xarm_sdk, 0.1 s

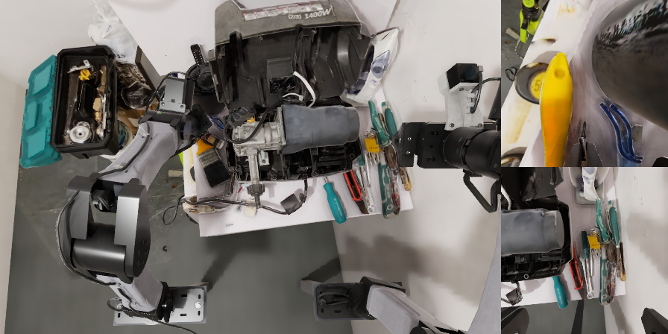R 280 -275 308, 48 1 -88, -1 -100 -2, 92. L 431 147 35, 40 -16 -90, 50 -79 36, 5. Camera 79 28 817, 30 -1 -96, -2 -100 1
right.set_servo_cartesian([280.0, -275.1, 307.7, -178.9, -28.9, -0.9])
right.set_gripper_position(850)
left.set_servo_cartesian([431.2, 147.0, 34.9, 158.3, -13.6, 37.9])
left.set_gripper_position(50)

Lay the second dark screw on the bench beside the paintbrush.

right.set_servo_cartesian([279.9, -275.0, 307.9, -178.8, -28.9, -1.0])
left.set_servo_cartesian([430.9, 148.6, 35.7, 158.7, -13.5, 37.5])
left.set_gripper_position(1)
